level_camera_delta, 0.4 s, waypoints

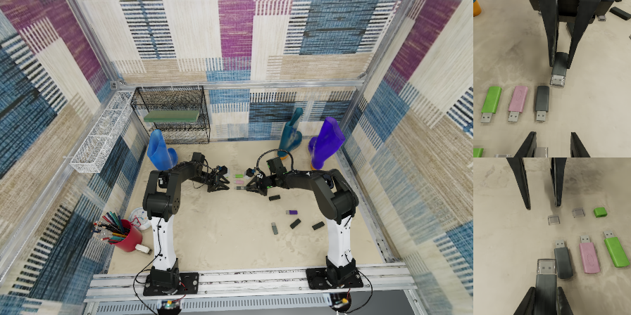R 47 849 509, -80 59 10, 14 3 99, 18. L -58 837 518, 84 54 1, 2 -2 -100, 29. Camera 896, -1 77 64, 100 1 0

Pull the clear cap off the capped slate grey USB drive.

R478505496501484504485 L520519491500499502512
